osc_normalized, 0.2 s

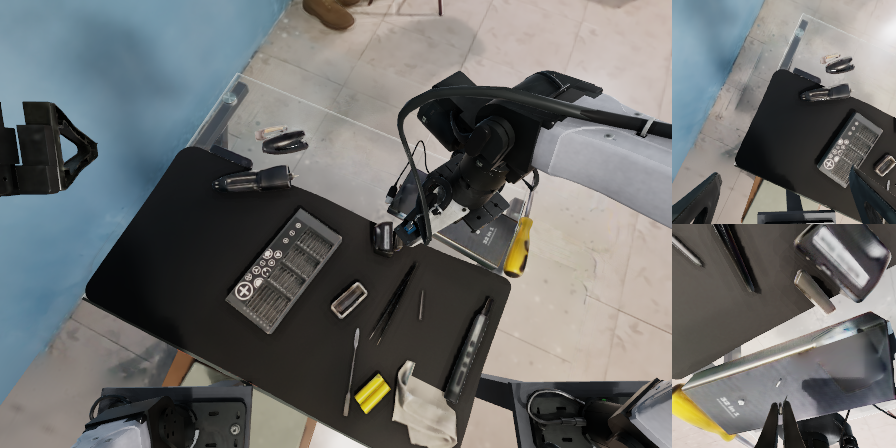R 307 -107 72, -3 -3 -100, 83 56 -5, 2. L 279 348 317, 48 -2 -87, -2 -100 1, 92. Camera 118 85 587, 32 -2 -95, -1 -100 2

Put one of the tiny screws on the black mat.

[-0.138, 0.317, 0.000, 0.005, 0.005, -0.042, 1.00, 0.000, 0.000, 0.000, 0.000, 0.000, 0.000, -1.00]
